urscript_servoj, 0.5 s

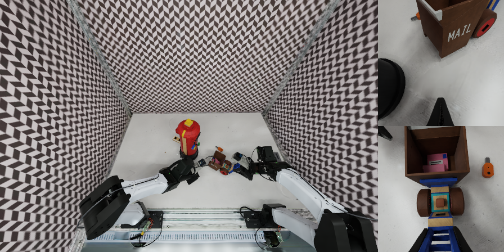R joints 3 66 33 -33 -35 -50, 231 -193 75, 29 59 -76, 88 -48 -3, 31. L joints -50 81 32 6 2 13, 227 26 60, 43 -58 -70, -87 -48 -13, 0. Camera -44 66 797, 63 1 -78, 0 -100 -1
servoj([0.0556, 1.1600, 0.5810, -0.5728, -0.6026, -0.8696]) # right
rq_move(168) # right
servoj([-0.8777, 1.4198, 0.5584, 0.0994, 0.0339, 0.2344]) # left
rq_move(255) # left

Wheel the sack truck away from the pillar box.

servoj([-0.1861, 1.1302, 0.5693, -0.8119, -0.6487, -1.1821]) # right
rq_move(255) # right
